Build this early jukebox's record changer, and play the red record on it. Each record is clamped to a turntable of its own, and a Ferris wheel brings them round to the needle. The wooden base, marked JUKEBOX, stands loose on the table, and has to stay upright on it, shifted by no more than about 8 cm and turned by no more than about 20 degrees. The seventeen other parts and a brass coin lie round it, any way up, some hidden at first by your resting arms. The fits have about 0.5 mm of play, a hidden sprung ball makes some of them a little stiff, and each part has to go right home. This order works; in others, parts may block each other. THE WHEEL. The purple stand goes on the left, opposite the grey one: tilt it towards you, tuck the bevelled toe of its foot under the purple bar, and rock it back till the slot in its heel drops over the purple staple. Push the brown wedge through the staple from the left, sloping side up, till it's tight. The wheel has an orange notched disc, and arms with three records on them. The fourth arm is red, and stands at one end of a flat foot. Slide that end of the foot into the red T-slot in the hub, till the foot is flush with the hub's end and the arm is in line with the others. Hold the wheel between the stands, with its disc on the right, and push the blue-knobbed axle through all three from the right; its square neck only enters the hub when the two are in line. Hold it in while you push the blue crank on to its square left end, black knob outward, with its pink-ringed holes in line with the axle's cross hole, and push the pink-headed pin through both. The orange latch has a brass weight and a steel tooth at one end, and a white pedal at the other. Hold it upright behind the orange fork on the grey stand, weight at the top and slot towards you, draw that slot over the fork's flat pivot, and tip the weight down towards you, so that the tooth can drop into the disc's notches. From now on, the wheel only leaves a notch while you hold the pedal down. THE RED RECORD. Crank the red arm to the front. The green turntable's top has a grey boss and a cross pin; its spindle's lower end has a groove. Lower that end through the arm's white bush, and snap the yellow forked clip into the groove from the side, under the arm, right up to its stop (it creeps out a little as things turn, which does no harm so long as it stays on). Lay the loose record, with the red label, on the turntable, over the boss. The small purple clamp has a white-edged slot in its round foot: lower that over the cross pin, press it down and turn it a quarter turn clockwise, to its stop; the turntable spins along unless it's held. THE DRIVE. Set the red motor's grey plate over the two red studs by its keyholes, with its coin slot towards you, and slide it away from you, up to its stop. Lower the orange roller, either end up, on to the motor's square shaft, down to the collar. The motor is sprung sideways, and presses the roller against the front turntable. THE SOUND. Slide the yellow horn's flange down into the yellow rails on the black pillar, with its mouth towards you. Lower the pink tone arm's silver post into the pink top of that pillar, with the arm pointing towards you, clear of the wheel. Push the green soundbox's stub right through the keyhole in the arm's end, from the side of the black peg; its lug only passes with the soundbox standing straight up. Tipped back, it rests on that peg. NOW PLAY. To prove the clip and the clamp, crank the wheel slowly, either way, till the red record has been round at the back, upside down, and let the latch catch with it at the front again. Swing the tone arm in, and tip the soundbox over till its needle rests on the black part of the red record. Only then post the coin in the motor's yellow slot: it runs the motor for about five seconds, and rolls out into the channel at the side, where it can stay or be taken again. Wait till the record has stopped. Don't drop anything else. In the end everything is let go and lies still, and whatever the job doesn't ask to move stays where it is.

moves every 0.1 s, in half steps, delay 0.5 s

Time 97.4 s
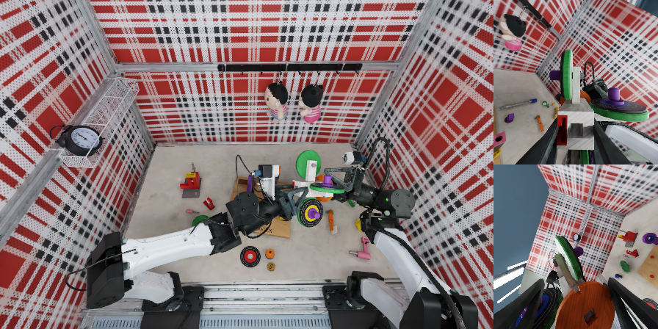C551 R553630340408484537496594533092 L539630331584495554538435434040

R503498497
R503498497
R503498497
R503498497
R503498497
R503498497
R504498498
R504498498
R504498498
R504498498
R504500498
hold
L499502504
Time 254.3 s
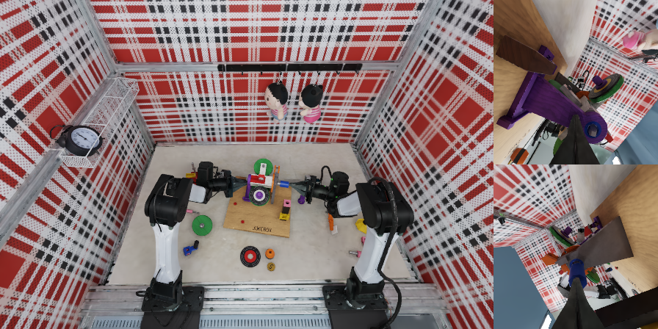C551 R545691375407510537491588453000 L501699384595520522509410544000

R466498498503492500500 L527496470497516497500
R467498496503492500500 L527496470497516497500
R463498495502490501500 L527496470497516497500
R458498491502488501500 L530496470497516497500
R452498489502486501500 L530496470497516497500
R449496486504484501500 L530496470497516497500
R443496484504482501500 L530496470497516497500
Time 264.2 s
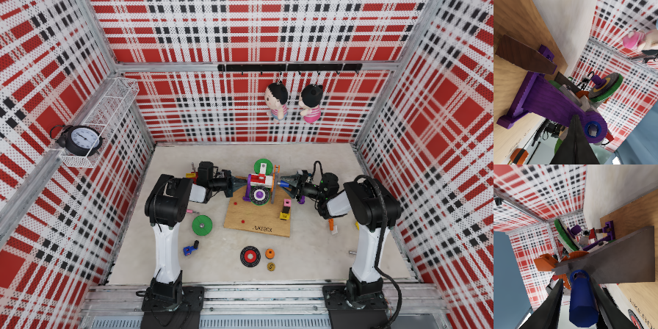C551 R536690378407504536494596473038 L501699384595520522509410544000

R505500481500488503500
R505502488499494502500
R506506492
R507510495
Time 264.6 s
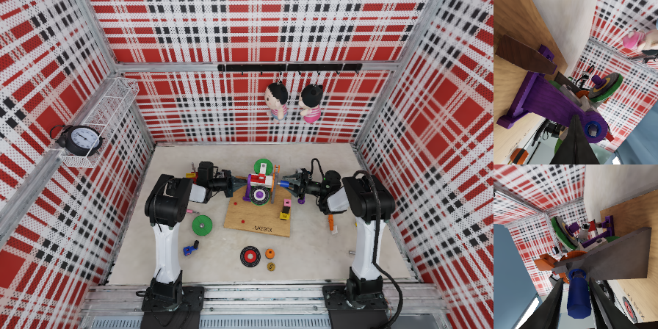C551 R538691378403500524493596471038 L501699384595520522509410544000

R508510496
R505508497
R503506497
R500504497
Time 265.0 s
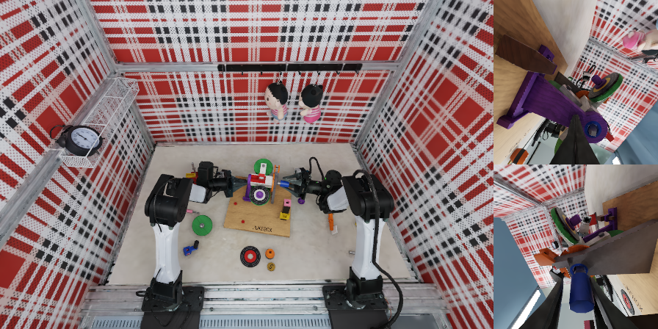C551 R538690376402499518494596472038 L501699384595520522509410544000

R500504497
R500504497
R500504497
hold
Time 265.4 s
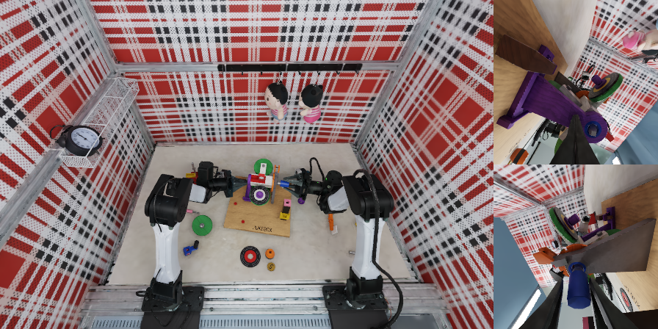C551 R539691376402499518494596471038 L501699384595520522509410544000

hold
hold
hold
R499500502500500500495
R499500502500500500495
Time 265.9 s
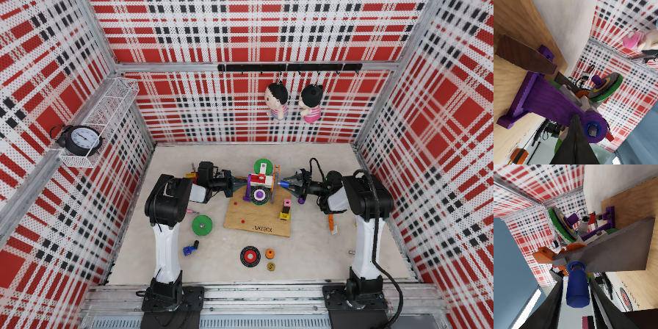C551 R539691376402499518494596471038 L501699384595520522509410544000

R499500502500500500494
R499500502500500500494
R499500502500500500494
R500500500500500500494
R500500500500500500494
R500500500500500500494
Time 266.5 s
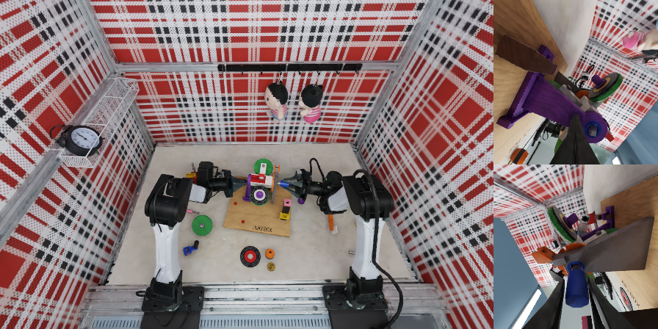C551 R539691376402499518494595471034 L501699384595520522509410544000

R500500500500500500494
R500500500500500500495
R500500500500500500507
hold
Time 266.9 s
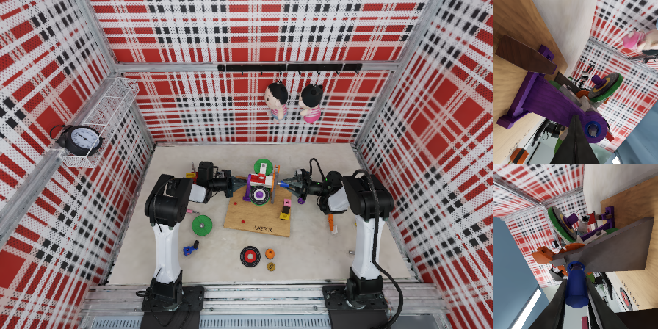C551 R539691376402499518494596471027 L501699384595520522509410544000

hold
hold
hold
R491500498 L507498495500502500500
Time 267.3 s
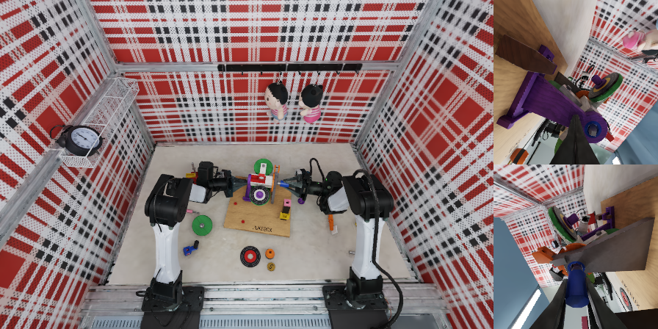C551 R539691376402499518494596471026 L501699384595520522509410544000

R485498496500496500500 L513496487500506500500
R479498493 L514496486500508500500
R475498492502494501500 L518496484500508500500
R469498490502492501500 L521494481501510498500
R469498490502492501500 L521494481501510498500
R469496490507492501500 L525494476500512497500
R469496490511492499500 L529494472500514497500
R469496490513492497500 L529492472500516497500
R470496489517492498500 L529492472500516497500
R470496489518492497500 L529492472500514497500
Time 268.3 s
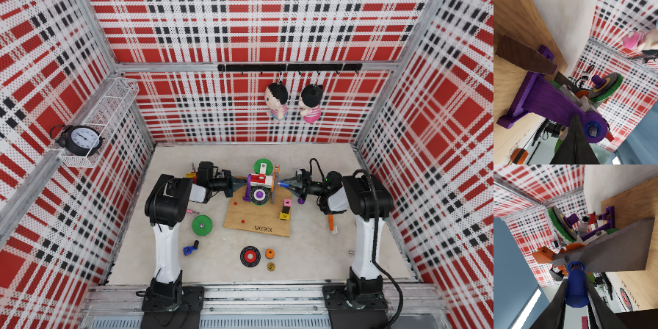C551 R539691376402499518493596471026 L501699384595520522509410544000

R470496489521492497500 L529492472500514497500
R470496489524492496500 L529494472500514497500
R470496489524492496500 L529494472500514497500
R470498489524492496500 L529494472500514497500
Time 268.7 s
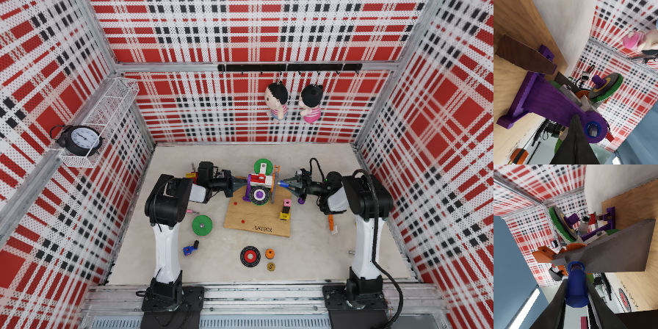C551 R539691376402499518494596474026 L501699384595520522509410544000

R472498490524492496500 L529492472500514497500
R472496490524492496500 L529492472500514497500
R472496490524492496500 L529494472500514497500
R471498491524492496500 L529492472500514497500
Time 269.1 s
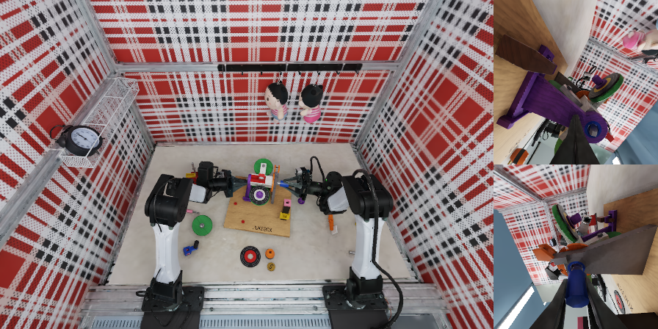C551 R539691376402498518495598483026 L501699384595520522509410544000

R472496493524492496500 L529492472500514497500
R472496493524492496500 L529494472500516497500
R474496491524492496500 L529492472500516497500
R474496491524492496500 L529492472500514497500
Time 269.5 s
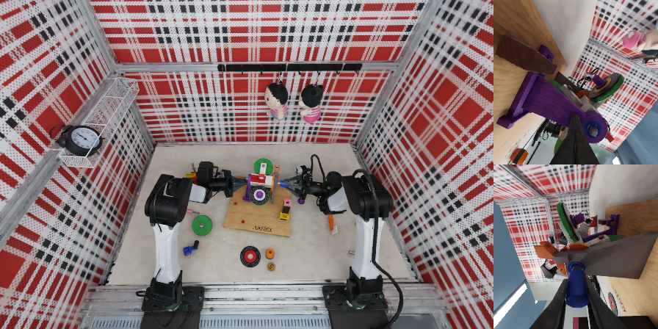C551 R539691376402498518497600491026 L501699384595520522509410544000

R474496491524492496500 L529492472500514497500
R474496491523492498500 L529492472500514497500
R475496492523492498500 L529492472500516497500
R475496492524492496500 L529492472500516497500
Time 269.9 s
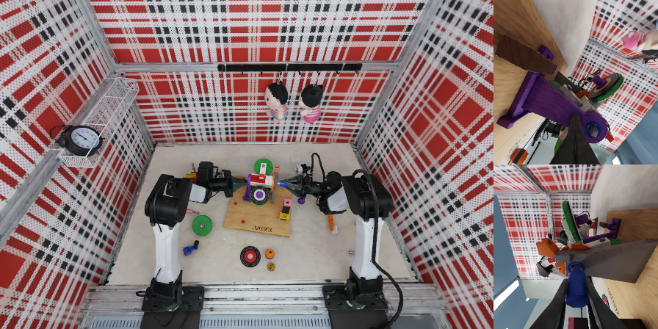C551 R539691376402498518499600500026 L501699384595520522509410544000

R475496492524492496500 L529492472500514497500
R475496492524492496500 L529492472500514497500
R476496491524492496500 L529492472500514497500
R478496492524492496500 L529494472500514497500
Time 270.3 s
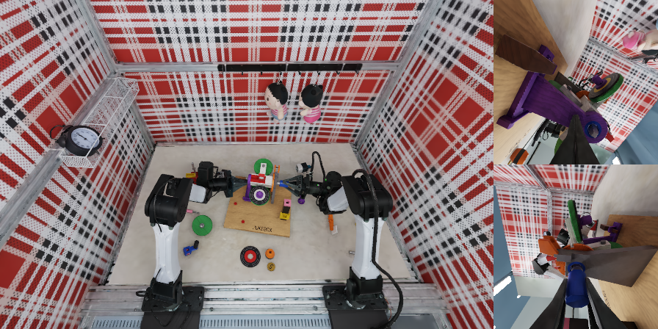C551 R539691376402498518500599510026 L501699384595520522509410544000

R478496492524494496500 L529494472500514497500
R478496492524492496500 L529492472500514497500
R478494492524492496500 L529492472500514497500
R478494492524492496500 L529494472500514497500
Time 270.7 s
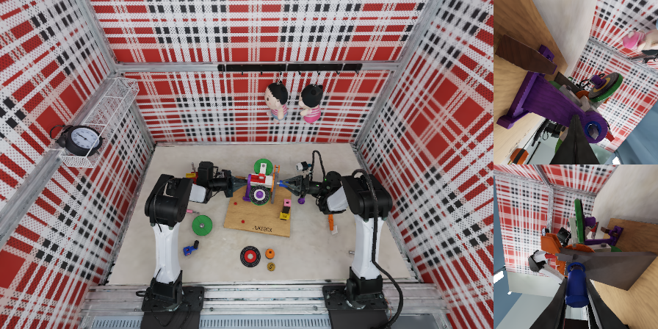C551 R538691376402498518502598519026 L501699384595520522509410544000

R478494492524492496500 L529494472500514497500
R478494492524492496500 L529492472500516497500
R478494492524492496500 L529494472500514497500
R481494492523492498500 L529492472500514497500
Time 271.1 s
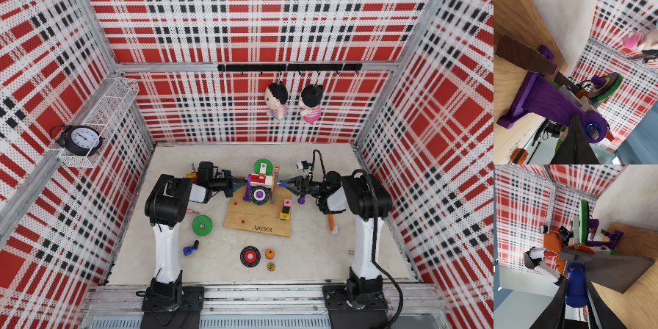C551 R538692376402498518504596528026 L501699384595520522509410544000

R481494492517492498500 L529492472500514497500
R481494492514492499500 L529494472500514497500
R481494492511492499500 L529494472500514497500
R481494492510492500500 L529494472500514497500
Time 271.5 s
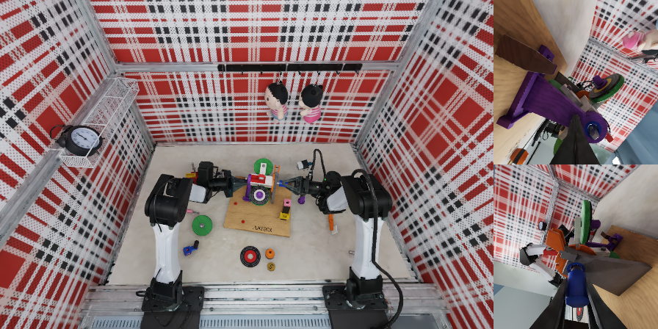C551 R538692376402499517505593537026 L501699384595520522509410544000

R479494491508492499500 L529492472500514497500
R481494492508494499500 L529492472500514497500
R481494492506494499500 L529494472500514497500
R481494492506494499500 L529492472500514497500
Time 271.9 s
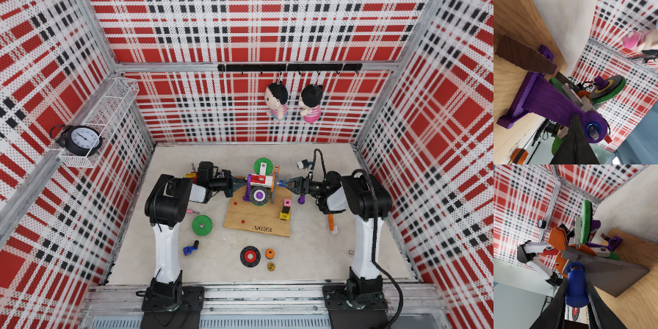C551 R538692376402498517506591542026 L501699384595520522509410544000

R481494492503494500500 L529492472500516497500
R483496496500496500500 L529492472500514497500
R486496499496498502500 L529494472500514497500
R487496503492500504500 L529494472500514497500
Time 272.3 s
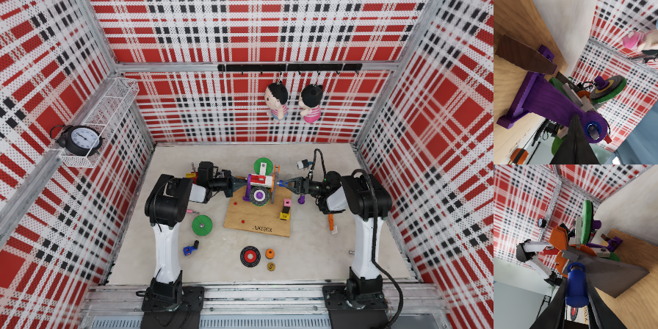C551 R538692376401498517506590544026 L501699384595520522509410544000

R489498504486504504500 L529494472500516497500
R483496504489502504500 L529492472500516497500
R477496502492502504500 L529492472500514497500
R475496502 L529492472500514497500
R472498503 L529494472500514497500
R466496503 L529492472500514497500
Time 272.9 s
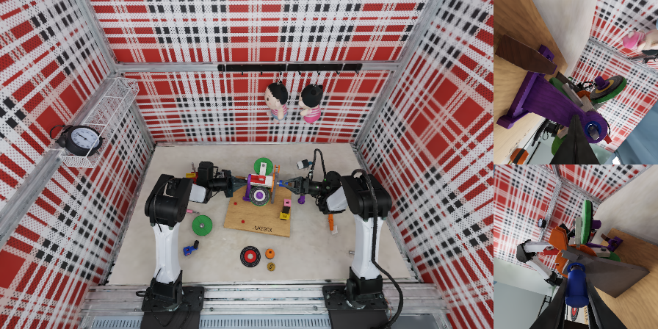C551 R538692376402498517506590542026 L501699384595520522509410544000

R466496503 L529494472500514497500
R468498505 L529494472500514497500
R469498503 L529492472500514497500
R469498503 L529492472500514497500
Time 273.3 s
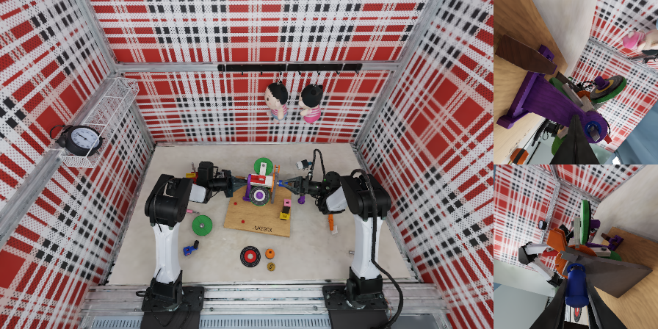C551 R538692376402498518505592539026 L501699384595520522509410544000

R469498503 L529494472500514497500
R469498503 L529492472500514497500
R469498503 L529494472500514497500
R469498503 L529492472500514497500
R470494501499500502500 L529492472500514497500
R473492501 L529494472500514497500
R476486498500496503500 L529492472500514497500
R478482495 L529492472500514497500
R477482494495496503500 L529494472500514497500
R474482494491496505500 L529494472500514497500
R471482494485494506500 L529492472500514497500
R469482493481494508500 L529492472500514497500
R469482493479494506500 L529494472500514497500
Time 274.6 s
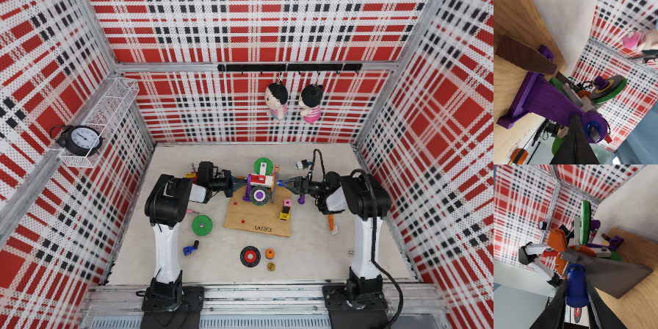C551 R537692376402498518505592539026 L501699384595520522509410544000

R468482495479496506500 L529494472500514497500
R468482495479496506500 L529492472500514497500
R468482495479496506500 L529492472500514497500
R468482495478496505500 L529494472500514497500
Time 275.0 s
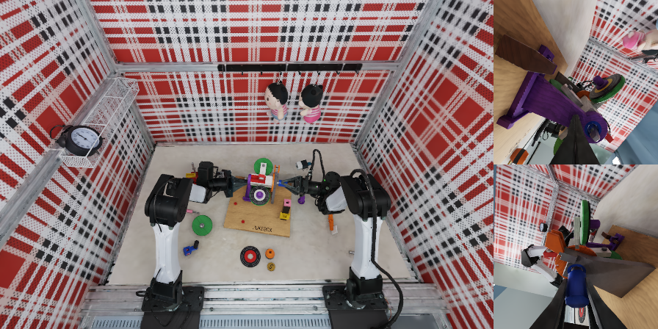C551 R537691376402498518504595532026 L501699384595520522509410544000

R478482495478494505500 L529494472500514497500
R479484493490494502500 L529494472500514497500
R478484495502494501500 L529494472500514497500
R478484495513496500500 L529492472500514497500
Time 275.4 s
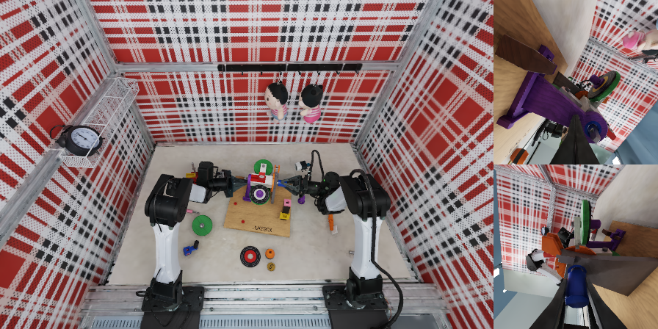C551 R536691376402497518501598521026 L501699384595520522509410544000

R477484494520496498500 L529494472500514497500
R475482495520496498500 L527494473500514497500
R475484495518494500500 L529492472500514497500
R474482494506494502500 L529494472500514497500
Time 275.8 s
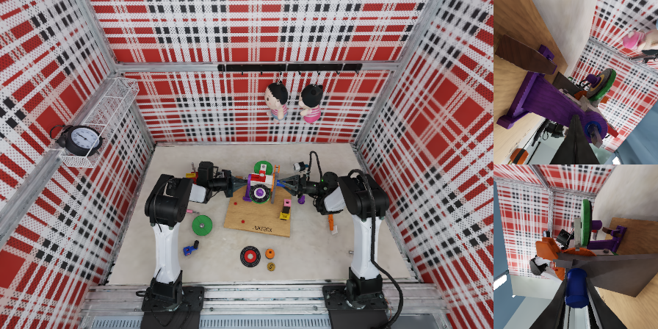C551 R535691376402497519500599514026 L501699384595520522509410544000

R474482494497494503500 L529494472500514497500
R474482494497494503500 L529494472500514497500
R474482494499494502500 L527492473500514497500
R474482494500494503500 L529492472500514497500
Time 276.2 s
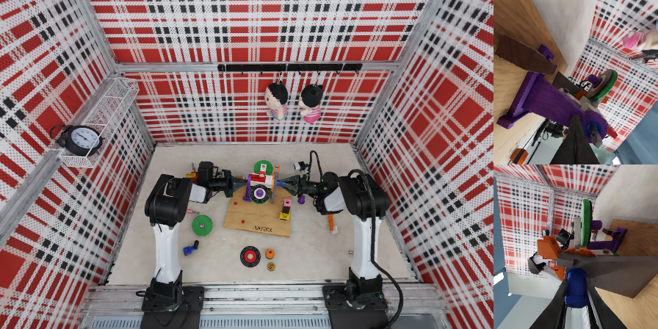C551 R535691376402497519501598519026 L501699384595520522509410544000

R474482494502494501500 L529494472500514497500
R474482494502494501500 L529494472500514497500
R474482494502494501500 L529492472500514497500
R474482494502494501500 L529494472500514497500
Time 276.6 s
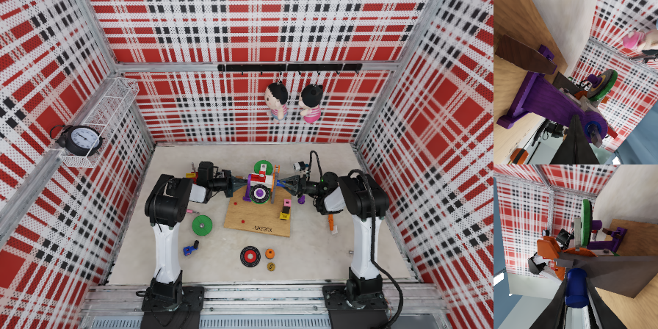C551 R535691376402497519501599517026 L501699384595520522509410544000

R474482494502494501500 L529494472500514497500
R481488495496496502500 L512494482500512497500
R487492497490496502500 L498494490500508500500
R491496498486498504500 L475492508503502505500
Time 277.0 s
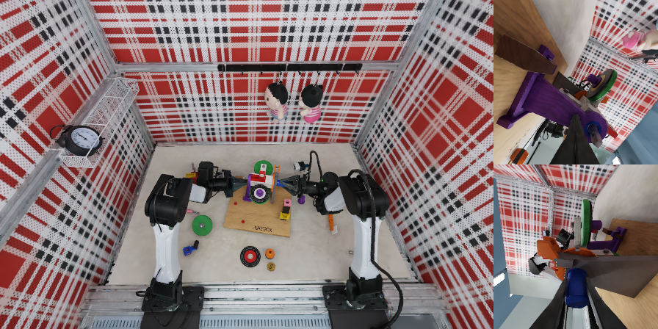C551 R535691376402497519500599516026 L501699384595520522509410544000

R496500499482498503500 L454490524504498511500
R496500499487498503500 L438472537508496525500
R494498498490498502500 L428454547514492537500
R494498501493500502500 L416430532517496545540
R494498501 L414414510519500552540
R494498501 L427438491511500543533
R496500499 L430452466505504541508
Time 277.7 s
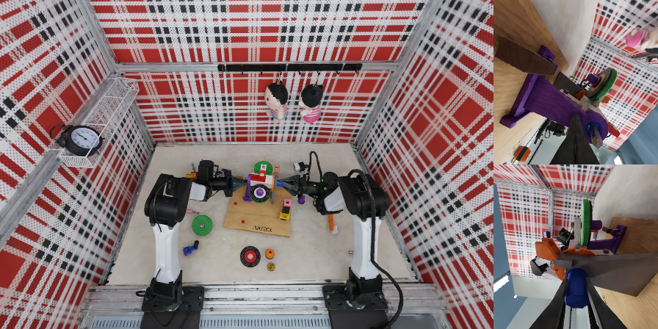C551 R535691376402497519499599511026 L501699385595523520513411543000

R494500498 L428464446498508540500
R494500498 L425454443500508541500
R496498499 L423440434507514539500
R496500499 L423436421509520539500
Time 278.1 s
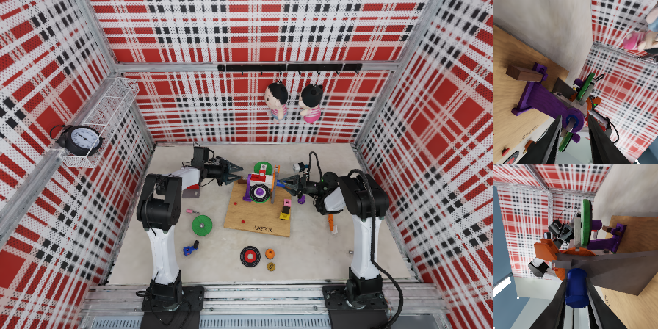C551 R535691376402497519499600509026 L494688391591537521529410534041

R496500499 L432450426506518534500
R496500499 L431480423508524535500
R496498499 L430504419509530536500
R496498499 L425520415514538537500
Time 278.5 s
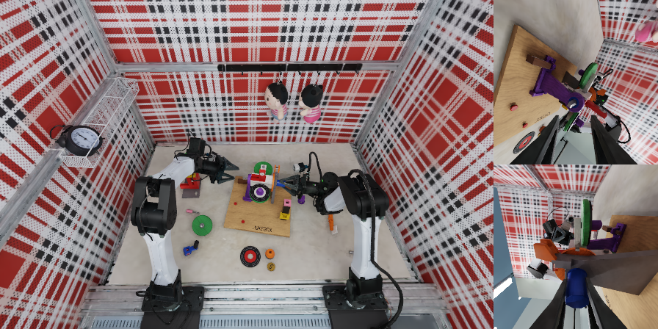C551 R535691376402497519499600508026 L488683385585551515545416531047

R496500499 L424520416518540538500
R496500499 L422520415519544537500
R496500499 L423524411518544538500
R496498499 L423528411518546538500
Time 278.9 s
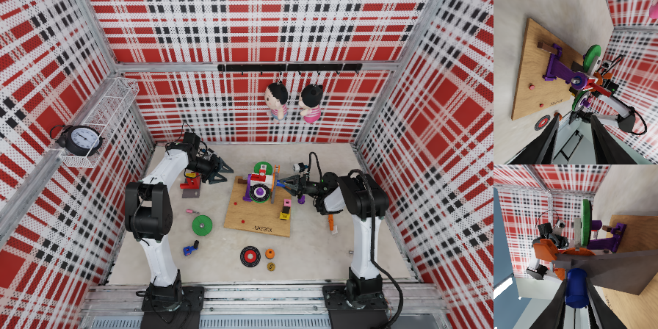C551 R535691376402497519498600507026 L483678376578562507559422521047

R496498499 L423530411517546540500
R496500499 L425530412518546538500
R496500499 L425528415518546538500
R496500499 L427528416518546538500
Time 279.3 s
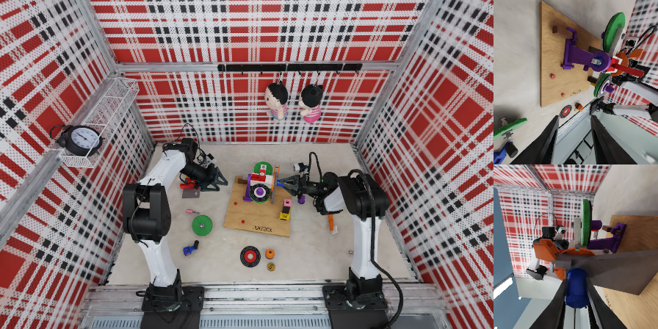C551 R535691376402497519498600507026 L476683366569573497573431501047

R496500499 L427528419517548540500
R496498499 L426530420517548540500
R496498499 L427530422518548538500
R496500499 L427530425518548538500
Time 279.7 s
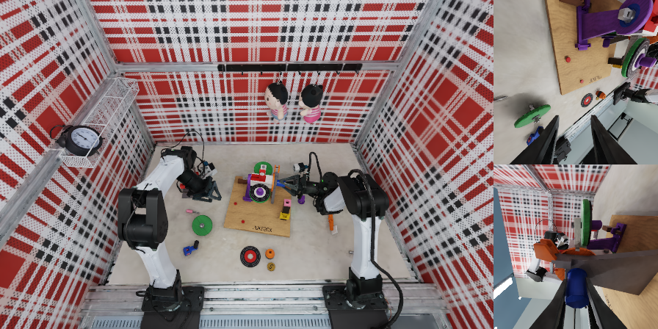C551 R535691376402497519498600507026 L469689355555583490580444478047

R496500499 L429528429518548538500
R496500499 L429528431519548539500
R496500499 L428530433519548539500
R496500499 L442518454514534530500
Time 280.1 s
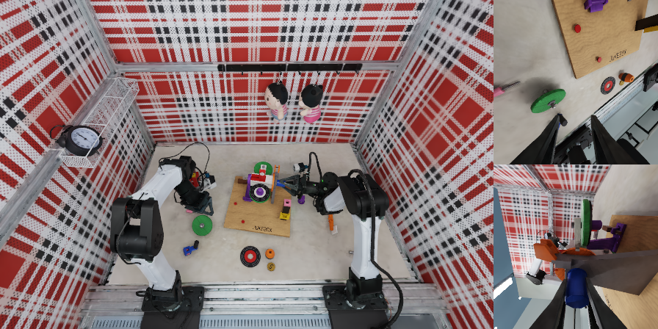C551 R535691376402497519498600507026 L462695344539591485580459456047

R496500499 L444516461514530527500
R496498499 L448516465512528526500
R496500499 L449518455510526526500
R496498499 L457508464506520521500
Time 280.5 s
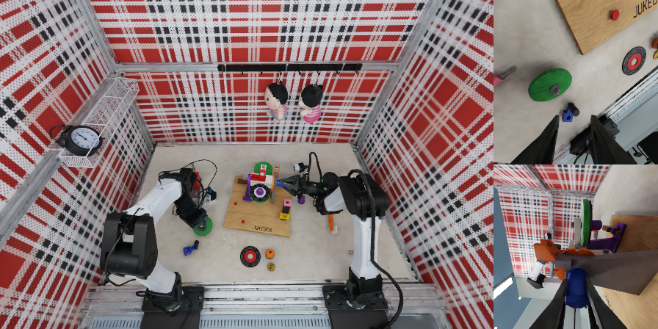C551 R535691376402497519498600507026 L455701333521597486571475435047

R496500499 L459504474506516518500
R496500499 L462506474506514518500
R496500499 L463508469503514518500
R496498499 L465506471504512517500
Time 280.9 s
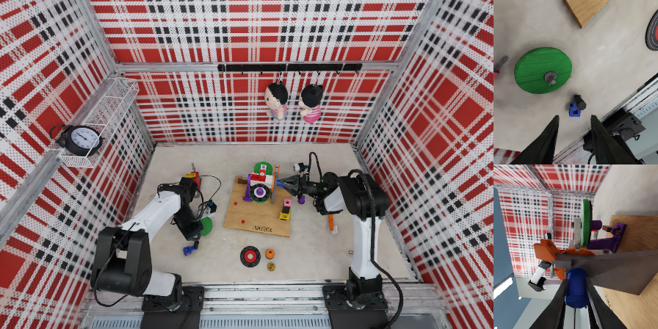C551 R535691376402497519498600507026 L450705327508599491561487422047

R496498499 L466504475503510515500
R496500499 L466504475503508515500
R496500499 L468502473503510515500
R496500499 L469502475501508514500
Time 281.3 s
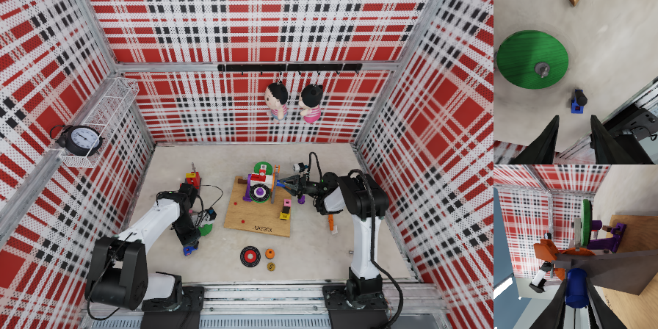C551 R535691376402497519498600507026 L447707324502600494554494416047

R496500499 L471500479501504511500
R496498499 L474498484500502510500
R496500499 L476498485498500509500
R496500499 L477496484498498509500
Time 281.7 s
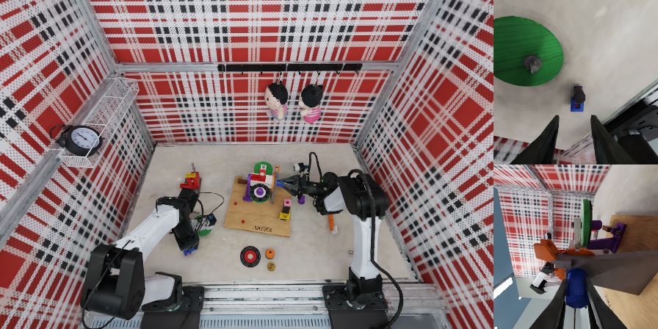C551 R535691376402497519498600507026 L445708321497600497549498413047

R496500499 L477496484498498509500
R496500499 L481498485496498507500
R496500499 L487498484496500505500
R496500499 L490500487
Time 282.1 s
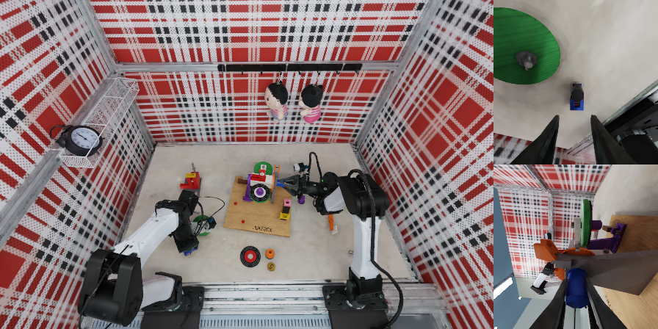C551 R535691376402497519498600507026 L445708320495600498546501411047

R496498499 L494500492
R496500499 L497500497
R496500499
R496500499
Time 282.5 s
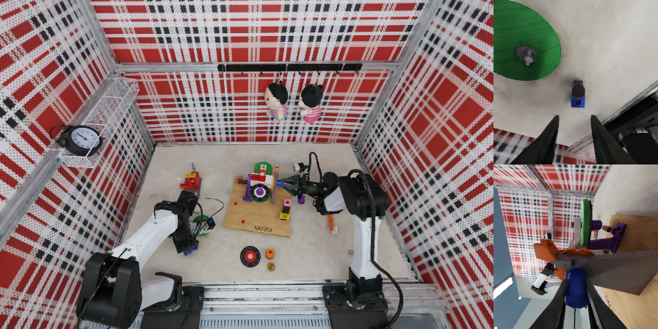C551 R535691376402497519498600507026 L443708320493600499546503411047

R496500499
R496498499 L500520500498498499500
R496498499 L497536500500496497500
R496500499 L499542502
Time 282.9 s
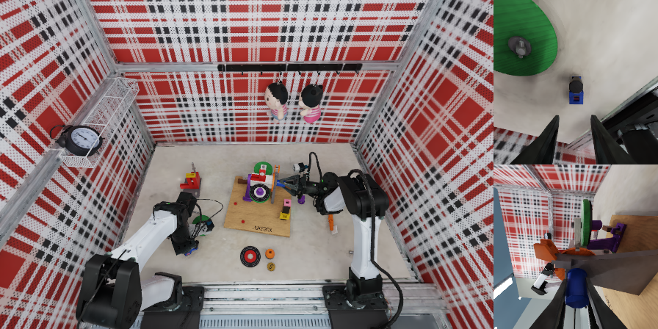C551 R535691376402497519498600507026 L442708318491600498546502411047

R496498499 L501540508
R496500499 L504532517507500495500
R496500499 L504528517508500496500
R496500499 L504522517507500495500
R496500499 L507520516505500497500
R496500499 L506520515505500497500
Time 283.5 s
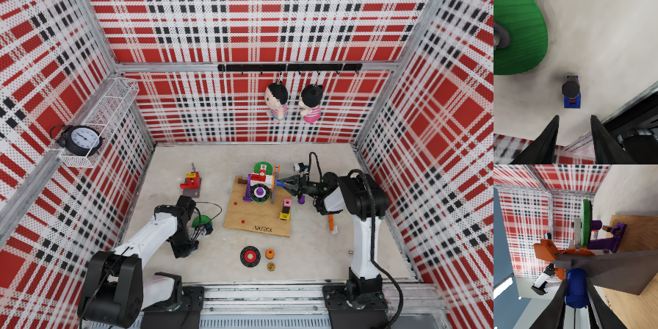C551 R535691376402497519498600507026 L441713316491599494547499412047

R496500499 L507522511
R496500499 L505522509
R496500499 L507516511
R496500499 L505510512
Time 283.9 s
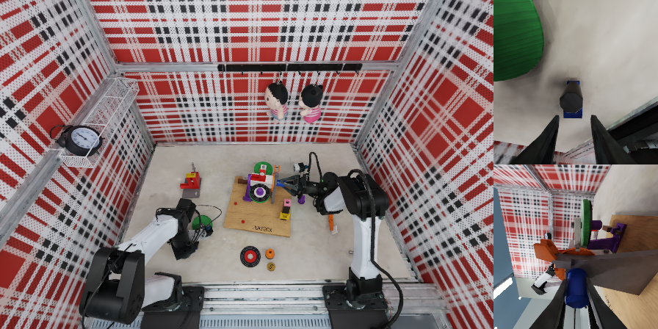C551 R535691376402497519498600507026 L440716316491600496548500412047

R496500499 L505506512
R496500499 L505504509
R496500499 L506504508
R496500499 L505504507
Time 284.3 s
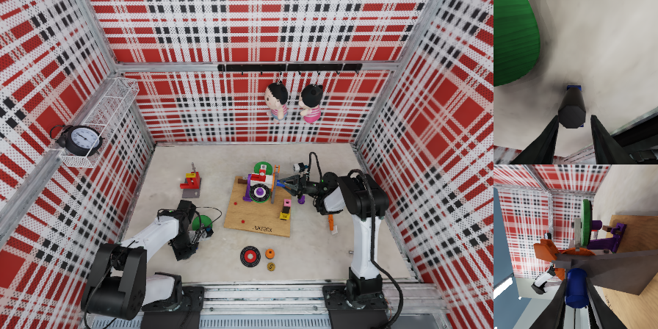C551 R535691376402497519498600507026 L440719317491600496548501412047

R496500499 L506504505
R496500499 L505502504
R496498499 L504502501
R496500499
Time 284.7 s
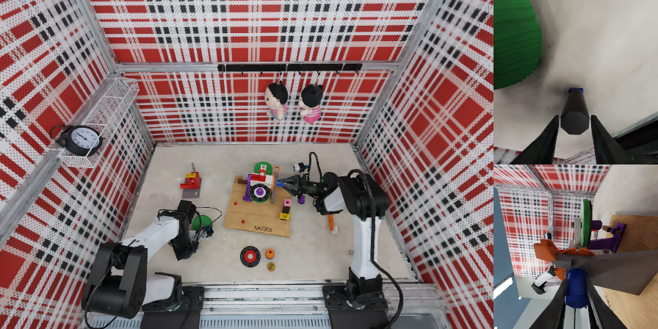C551 R535691376402497519498600507026 L440720317491600497548502412047

R496500499
R496500499
R496500499 L500500500500500500460
R496498499 L500500500500500500460
